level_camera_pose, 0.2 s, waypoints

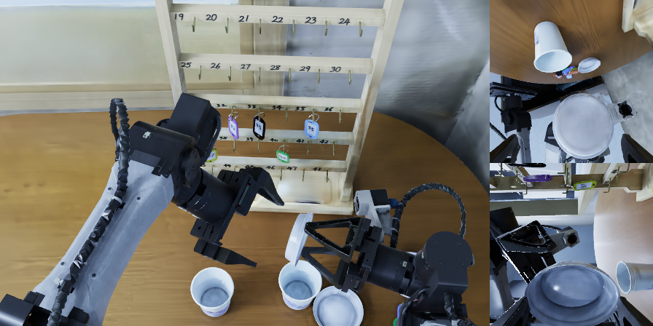R 83 761 323, -93 1 36, 0 100 -2, 80. L 13 743 332, 68 72 -13, 43 -25 87, 93. Camera 947, -1 86 51, 100 2 0
R521690331407501536500600498080 L503686333568572487543475587093

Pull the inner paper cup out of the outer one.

R521690331407501536500600498075 L507682333576564487537475590093
